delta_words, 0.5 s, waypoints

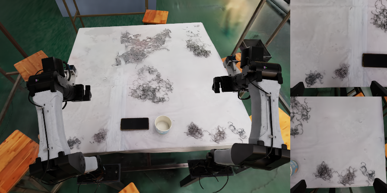R 345 562 435, -1 89 46, 100 -1 3, 95. L -306 566 397, -2 90 44, 100 -1 6, 95. Camera 868, -2 82 57, 100 2 0

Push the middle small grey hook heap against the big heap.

L right 4 down 51 near 30 tipnear 5 cw 4 close 31
